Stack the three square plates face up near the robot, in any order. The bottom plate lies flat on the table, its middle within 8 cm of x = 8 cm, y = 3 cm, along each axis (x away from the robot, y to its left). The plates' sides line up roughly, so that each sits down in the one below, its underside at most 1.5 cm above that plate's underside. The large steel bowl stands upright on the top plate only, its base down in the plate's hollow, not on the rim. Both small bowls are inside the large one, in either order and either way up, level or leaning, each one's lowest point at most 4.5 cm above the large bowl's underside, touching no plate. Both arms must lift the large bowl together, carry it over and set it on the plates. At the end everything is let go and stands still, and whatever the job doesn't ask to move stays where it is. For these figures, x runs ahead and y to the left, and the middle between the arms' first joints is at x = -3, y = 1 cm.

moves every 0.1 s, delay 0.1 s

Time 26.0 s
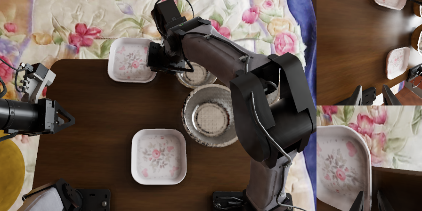C573 R497678331468594513594533494020 L448649285549587511587451498032

R498501500500500500493
R499501500500500500495
hold
hold
hold
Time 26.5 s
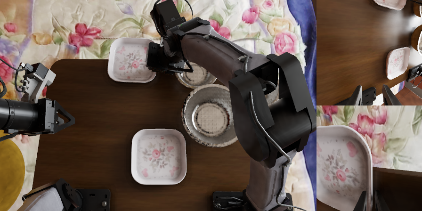C573 R497678331468594514594533494014 L447649285549587511587451498032

hold
R499501500500500500485
R499501500500500500485
R500501500499500500494
R502502498498500499494
R503502498498500499495
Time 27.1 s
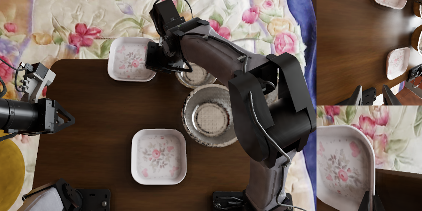C573 R496678332467593515594534494005 L447649285549587511587451498032

R502497498499500505495
R502492498499500512495
R501480497500500518495
R501467497500499522495
R500456498501499521495
R497448500503499521496
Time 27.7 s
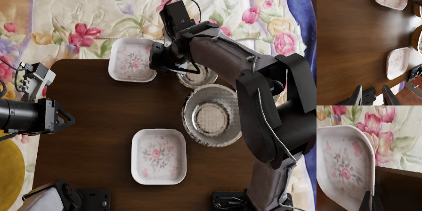C573 R497675331454588512588547491003 L447649285549587511587451498032

R495456500504498515500
R493464499504498512500
R492469499504497510500
R493471500504498509498
R494471500504498508498
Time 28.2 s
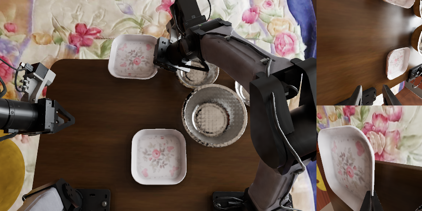C573 R497671331448585512584553491002 L447649285549587511587451498032

R494471501505498508498
R495474501504498507498
R497482501503499505498
R499492501501500503498
hold
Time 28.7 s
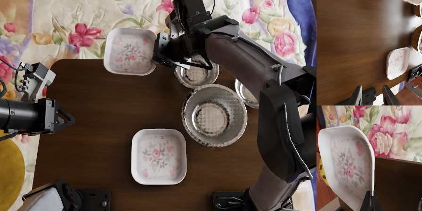C573 R496664331442580515580559494002 L447649285549587511587451498032

R500502501
R500502501
R501502501
R501502501
R500501502
R500501502
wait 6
R501496494
R502492487501499499498
R504485474
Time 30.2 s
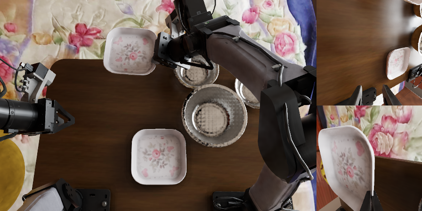C573 R496665330442580514580559493002 L447649285549587511587451498032

R505475465502499498498
R506471464502499498498
R506476459501499497498
R509488453498499495498
R513497447496499493498
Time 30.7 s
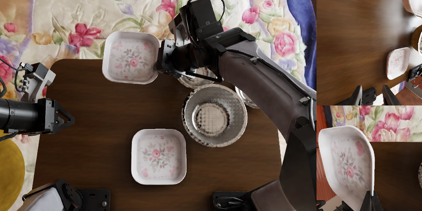C573 R498655318440578517579561497002 L447649285549587511587451498032

R511501460496499494498
R512501462497500494498
R513503460497500494498
R515505451497500494498
R512503460498499495498
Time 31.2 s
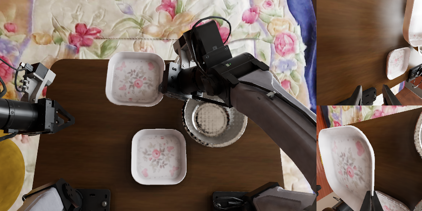C573 R501654303442580515581559497002 L447649285549587511587451498032

R513503461498500495498
R514504460498500494498
R516506452497500493498
R514505461497500494498
R515505462497500494498
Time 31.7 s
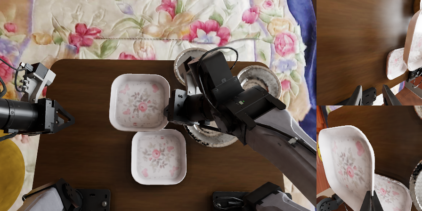C573 R504652288443581515582558499002 L447649285549587511587451498033

R516508459497501493498
R518509451497500493498
R516507460497501493498
R518510463497502493498
R520515462496502492498
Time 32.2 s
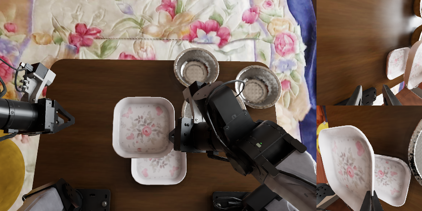C573 R507652275443581515582557501002 L447649285549587511587451498033

R520517462496501492498
R520525470497502492498
R519532480497502492498
R517531487497502492498
R511526494499502494498
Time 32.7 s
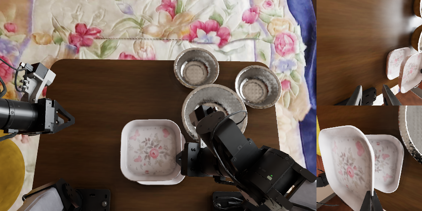C573 R512660262447584510585553499002 L447649285549587511587451498033

R506520498502501496498
R505519500503501497498
R503513502503501498498
R501510504504501499498
R500509505504500499498
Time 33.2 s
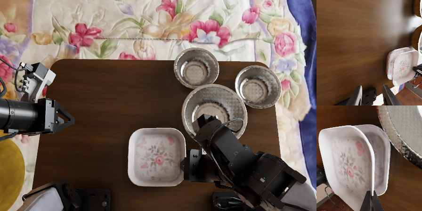C573 R514667261449585509586551498002 L447649285549587511587451498033

R501510504503500499498
R501510504503500498498
R501509504503500498498
R502510504503500498498
R502510504503501498498
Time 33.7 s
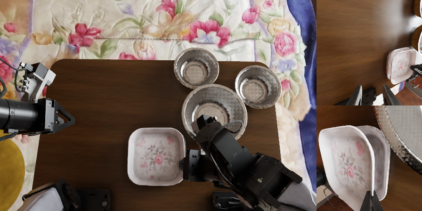C573 R513669261448585510585553498002 L447649285549587511587451498033

R502509503503500498498
R502506503503500498498
R502504504503500498498
R502503504502500497498
R503504503502500497498
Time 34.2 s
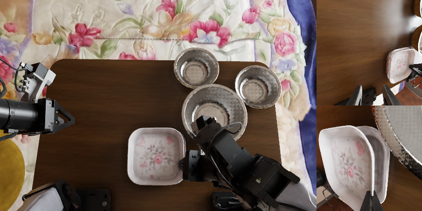C573 R513670261447584511585553499002 L447649285549587511587451498033

R503504502502500497498
R502502503502500498498
R502502502
hold
hold
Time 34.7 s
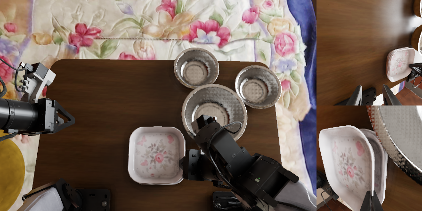C573 R514671262449585512586552498002 L447649285549587511587451498033

hold
hold
hold
hold
R498499499500500500514 L509502501
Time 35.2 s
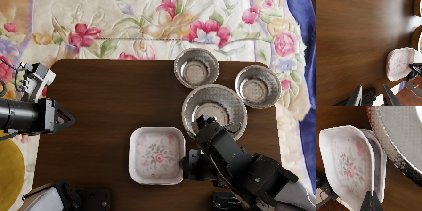C573 R514671262449585512586551499002 L447649285549587511587451498033

R497498499500500500510 L518504502
R498496499500500500509 L531507504500501500506
R500494500 L540508504501500500506
R502492501 L544507507
R502493501 L530504508503496499500
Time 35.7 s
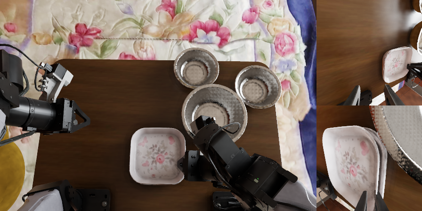C573 R514671262449585512586551501012 L459652285549587507587452495038

R506488500 L529504511503495499500
R509482500 L532506512502494499500
R512476501 L542508510503497499500
R509476499 L534505510503496499500
R513474499498499500506 L532504513504495499506
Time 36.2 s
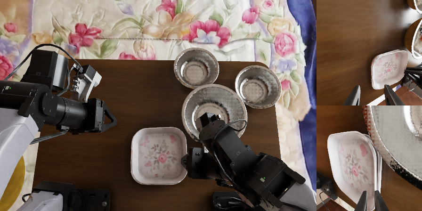C573 R517667264451585516587550499012 L473655285549587504587451496038

R517472499497499499506 L535505515504495500506
R521467502 L542508514504496500500
R516473497497497500500 L534508512503496500500
R518474497497496500505 L533508515503495499500
R521474497496495500505 L536508516504495499500
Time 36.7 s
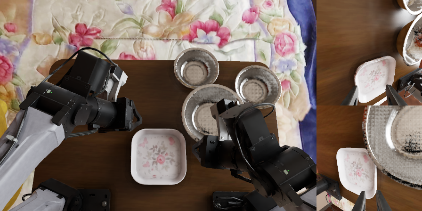C573 R523659269453586519587549498020 L486658287548587506588452498043

R525468504497496501500 L544509515504496499500
R517473500497495502500 L538505514504497499500
R516479498496493502506 L538502517505496498506
R519481499496493502506 L542499520507496497506
R525477507498496502500 L551498521508497496500
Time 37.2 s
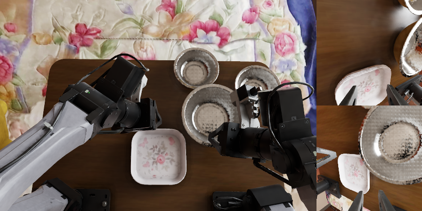C573 R534650276455586522588547496027 L498664287545589503589455500048

R515480502498495503500 L541494520508498496500
R513485502499493504507 L532492520507497496500
R517490504498494504508 L526491518507497496500
R525489512499497504505 L527493516507498496500
R516488508500496505500 L523494512506500497500
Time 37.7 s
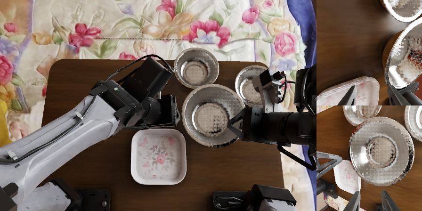C573 R547648284457587523589545495034 L509666290546589506589454501048

R513495508501495505507 L518492511506500497500
R514500509501496505507 L513490511506500496500
R517502513501498505500 L512490510506500496500
R513508513502499505506 L512491510506500497500
R507510512505499505506 L511491509506500497500
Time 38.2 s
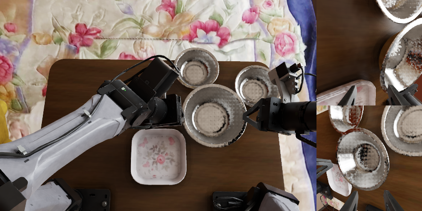C573 R556653288456588520589545495043 L511666291546588506589454501048

R503511510505499505500 L510492508505500497500
R500514506503499505500 L507495506504500498500
R498512504501500506500 L503497503
R497508503501500506500 L501499501
R497506502501501506500
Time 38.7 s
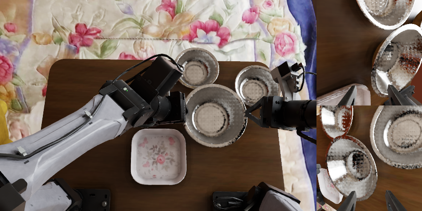C573 R559659291457587524590544498046 L513664293548587510587451499048

R496505501501500506500
R495505500500501506500
R495506500499501506500
R494506499499501507500
R494504498499501507500
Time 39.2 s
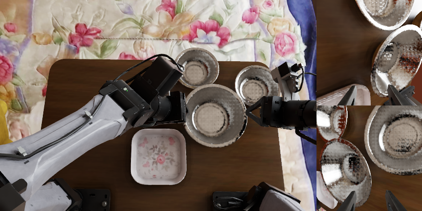C573 R560662293458587525590544499046 L513664293548587510587451499048

R493501497499501507500
R493498497499500507500
R492498497499500507500
R492498496498501507500
R491497496498501507500
